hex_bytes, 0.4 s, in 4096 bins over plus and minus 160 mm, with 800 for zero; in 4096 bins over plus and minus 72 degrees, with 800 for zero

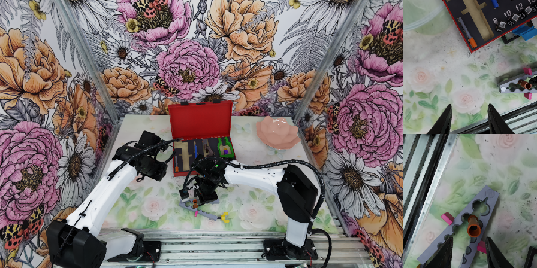R -6 799 315, -39 91 -17, -37 1 93, 41. L -168 694 387, 14 94 31, 92 0 -40, 43. Camera 881, 1 76 65, 100 -1 0

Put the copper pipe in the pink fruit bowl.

7EB8038937FF8077FC90E8008008008008008008BD
